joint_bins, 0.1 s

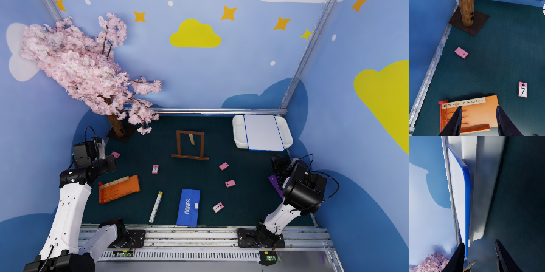R joints -36 101 30 43 -42 70, 379 -442 74, 93 16 -34, -33 -6 -94, 34. L joints 12 55 54 -47 0 0, 270 367 215, 66 15 -73, 22 -98 -1, 40. Camera -135 -51 894, 63 -1 -78, 0 -100 1

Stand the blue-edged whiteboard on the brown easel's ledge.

128 126 128 126 128 127 94 128 128 128 128 128 128 109
